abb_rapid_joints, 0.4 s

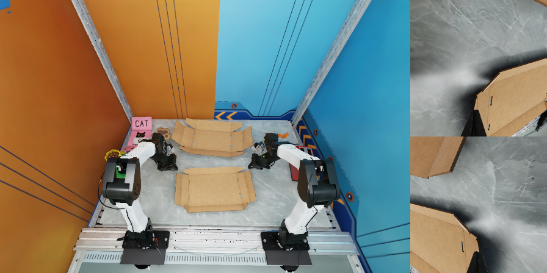R joints 4 104 67 -44 -30 7, 343 -199 60, 10 50 -86, 2 -86 -50, 0. L joints -3 104 69 -51 29 -8, 329 207 63, 3 -49 -87, 6 -87 49, 0. Camera -123 40 882, 64 1 -77, 1 -100 0
T_ROB_R: MoveAbsJ [3.7,104.1,67.0,-44.1,-29.5,6.6], vmax, fine, tool0;
T_ROB_R: g_MoveTo 0.0;
T_ROB_L: MoveAbsJ [-2.9,104.1,68.8,-51.0,29.2,-7.6], vmax, fine, tool0;
T_ROB_L: g_MoveTo 0.0;

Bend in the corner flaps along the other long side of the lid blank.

T_ROB_R: MoveAbsJ [2.1,102.9,63.0,-34.0,-30.3,8.0], vmax, fine, tool0;
T_ROB_L: MoveAbsJ [-0.7,106.8,70.2,-51.1,31.7,-4.4], vmax, fine, tool0;
